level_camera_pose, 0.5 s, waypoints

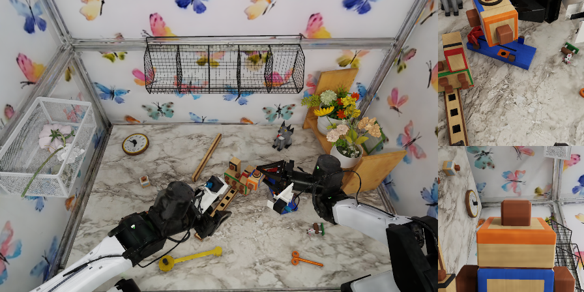R 124 641 444, -95 7 32, -4 -99 9, 31. L 5 629 325, 71 50 50, 59 -4 -80, 53. Camera 867, 0 76 65, 100 0 0
R531660361405507532496401509031 L501657331571550550559496420053

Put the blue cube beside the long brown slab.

R532660362406506535496400508015 L512659344564567538568474431054
